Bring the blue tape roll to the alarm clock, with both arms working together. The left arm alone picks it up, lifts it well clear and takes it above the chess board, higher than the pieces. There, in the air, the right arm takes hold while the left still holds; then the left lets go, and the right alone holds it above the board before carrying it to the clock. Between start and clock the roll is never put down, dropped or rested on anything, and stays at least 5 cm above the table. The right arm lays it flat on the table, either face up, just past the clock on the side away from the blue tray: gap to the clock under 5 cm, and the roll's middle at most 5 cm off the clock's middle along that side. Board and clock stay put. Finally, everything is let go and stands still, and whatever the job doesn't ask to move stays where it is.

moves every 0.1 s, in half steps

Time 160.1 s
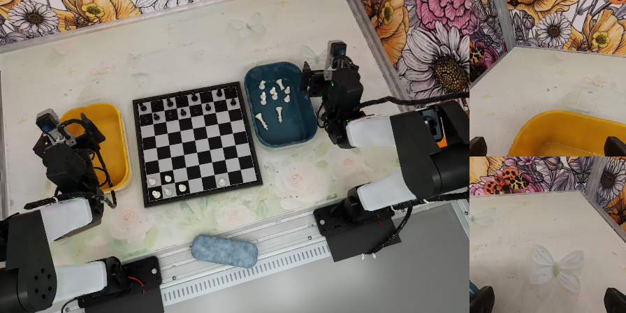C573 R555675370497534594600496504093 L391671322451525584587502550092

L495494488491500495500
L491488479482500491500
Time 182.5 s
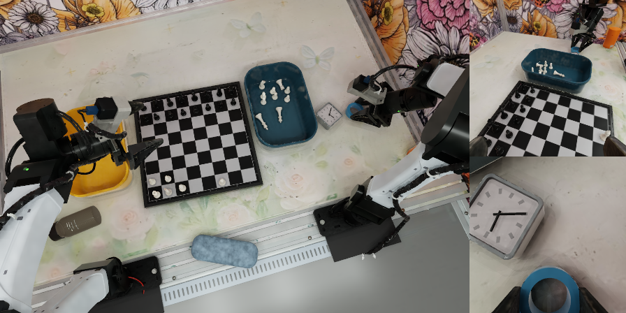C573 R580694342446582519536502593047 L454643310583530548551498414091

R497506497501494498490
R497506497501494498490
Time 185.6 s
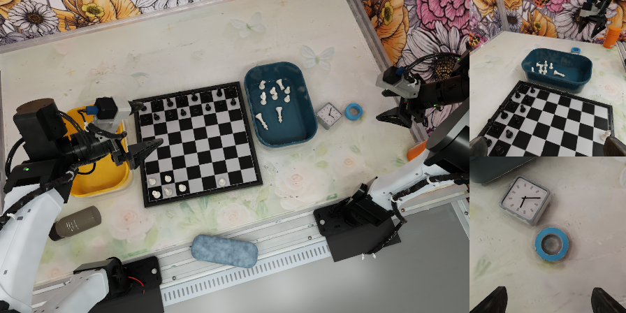C573 R591677337448583520536501593071 L454643310583530548551498414091

R451492491502528501500
R441496488498524506500
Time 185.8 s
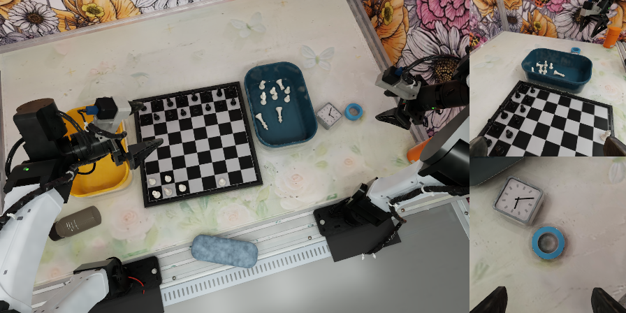C573 R590676336452584525543497590071 L454643310583530548551498414091

R442500490495520509500
R454504496495512511500
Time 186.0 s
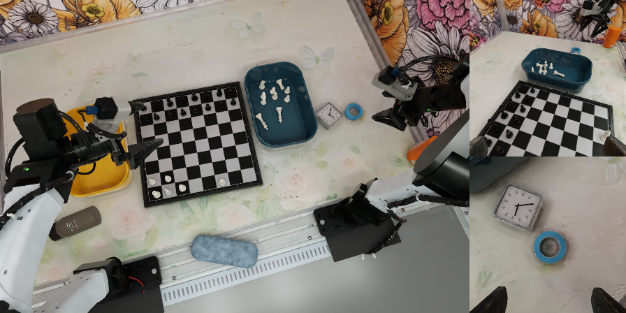C573 R588675336454584528548497588071 L454643310583530548551498414091

R460506495494506513500
R462506494495502511500
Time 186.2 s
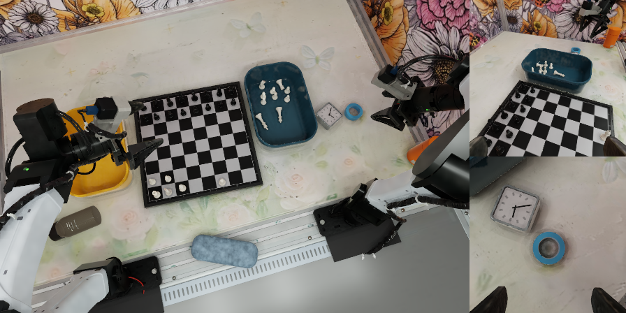C573 R588675337455584529550497587071 L454643310583530548551498414091

R460504493497498512500
R461504491497498512500
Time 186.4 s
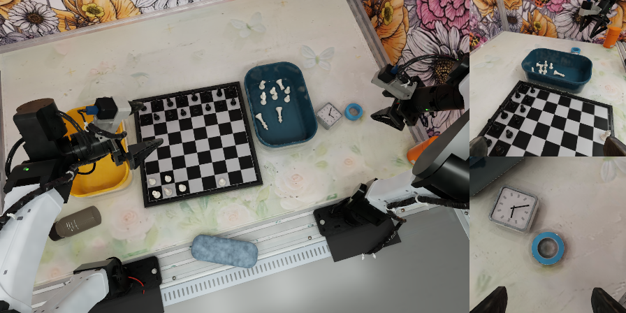C573 R587676337454584529550497586071 L454643310583530548551498414091

R461504491497496512500
R467502491497498510500
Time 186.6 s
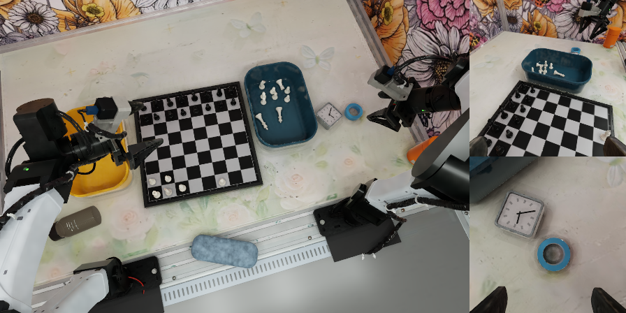C573 R585676336453584528550499587071 L454643310583530548551498414091

R481500495498498508500
R490500497
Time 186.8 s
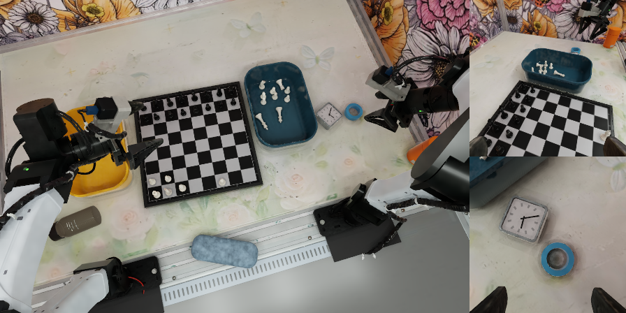C573 R583676336451582528549500587071 L454643310583530548551498414091

R495500496
R497500497
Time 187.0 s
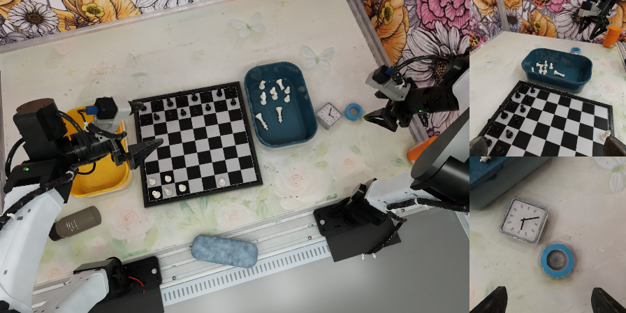C573 R583676336450582528549500587071 L454643310583530548551498414091

R497502495
R499502496
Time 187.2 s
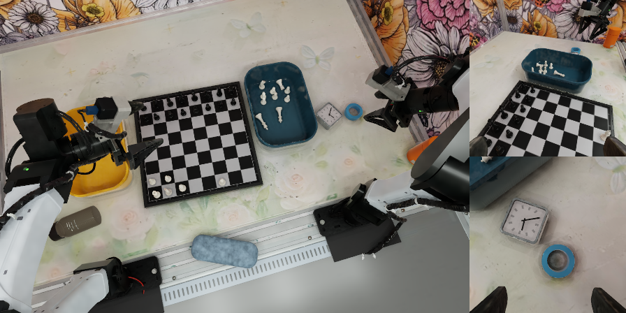C573 R583676336450582528549500587071 L454643310583530548551498414091

hold
hold
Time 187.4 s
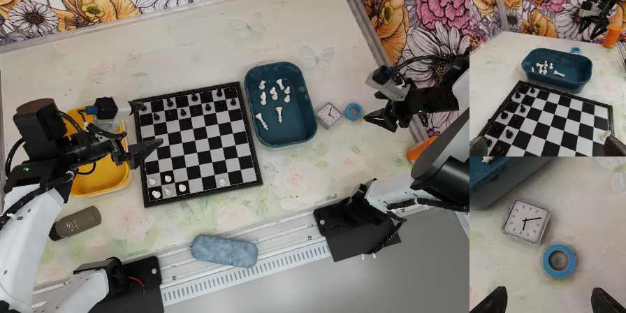C573 R583676336450582528549501587071 L454643310583530548551498414091

hold
hold
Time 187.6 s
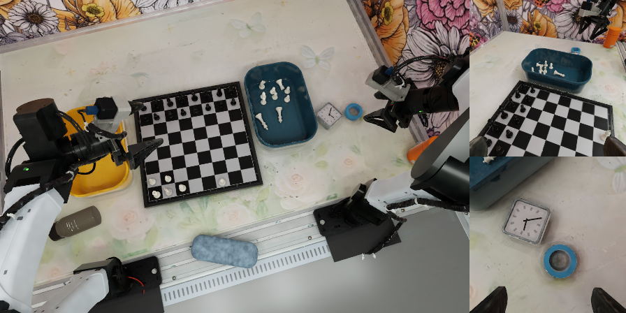C573 R583676335450582527549501587071 L454643310583530548551498414091

hold
hold
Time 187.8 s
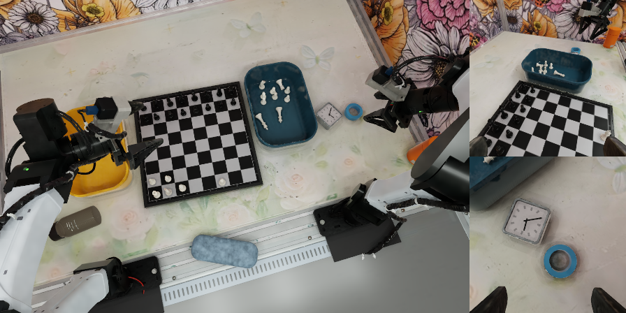C573 R583676335450582527549501587071 L454643310583530548551498414091

hold
hold
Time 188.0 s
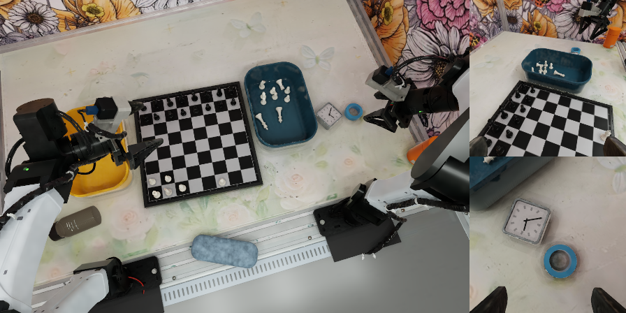C573 R583676335450582527549501587071 L454643310583530548551498414091

hold
hold
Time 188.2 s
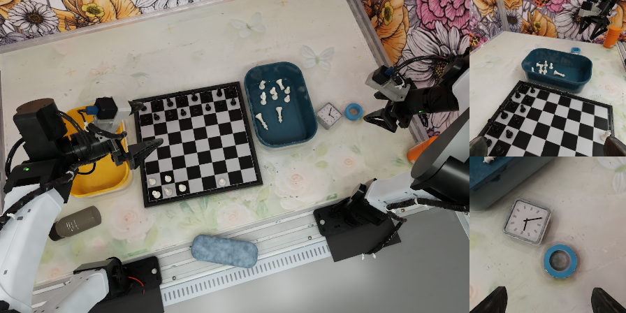C573 R583676335450582527549501587071 L454643310583530548551498414091

hold
hold
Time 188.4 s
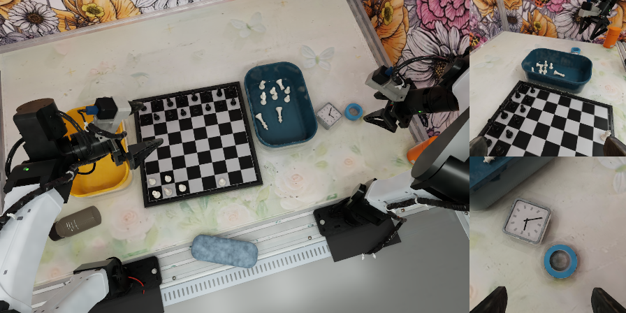C573 R583676335450582527549501587071 L454643310583530548551498414091

hold
hold
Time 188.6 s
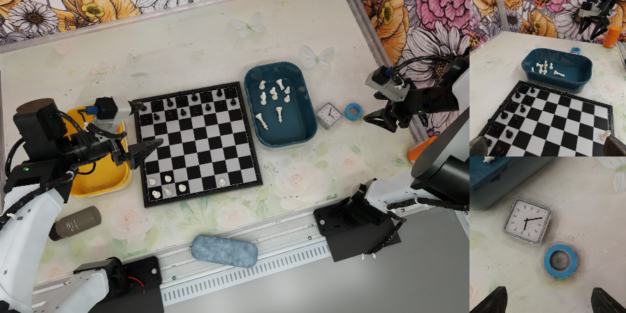C573 R583676335450582527549501587071 L454643310583530548551498414091

done
